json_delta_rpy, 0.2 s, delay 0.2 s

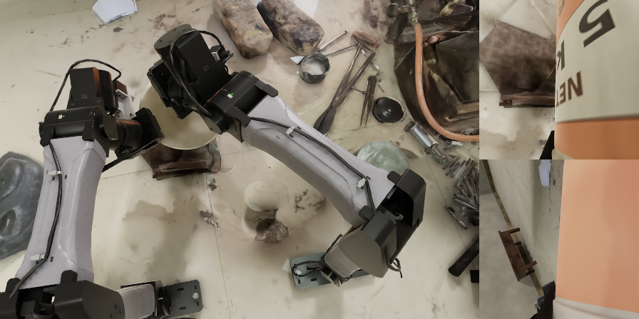R 405 96 285, 65 51 -57, -51 -27 -82, 6. L 341 133 179, 30 -37 -88, 16 -89 43, 6. Camera 41 11 787, 33 -7 -94, -20 -98 0

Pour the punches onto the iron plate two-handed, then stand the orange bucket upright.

{"right": {"position": {"x": 7.6, "y": 9.2, "z": -23.5}, "rotation": {"roll": -2.3, "pitch": -7.2, "yaw": -2.7}, "grip": 0.00}, "left": {"position": {"x": 25.7, "y": 5.5, "z": -22.7}, "rotation": {"roll": -2.2, "pitch": -6.8, "yaw": -2.4}, "grip": 0.00}}
